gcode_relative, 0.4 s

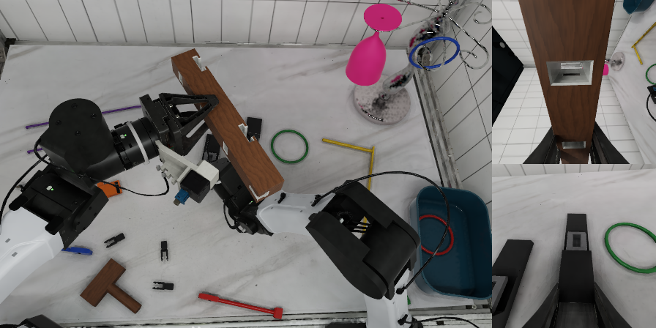R 389 -61 14, 79 -12 -60, -15 -99 1, 38. L 315 23 364, 49 -87 -2, -2 2 -100, 32. Camera 0 11 849, 42 -7 -90, -3 -100 6

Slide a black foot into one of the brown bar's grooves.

T1 G91 G1 X-2.0 Y-0.7 Z33.0 A0.0 B-0.5 C0.0 S26.1
T2 G91 G1 X0.0 Y0.0 Z0.0 A0.0 B0.0 C0.0 S20.1
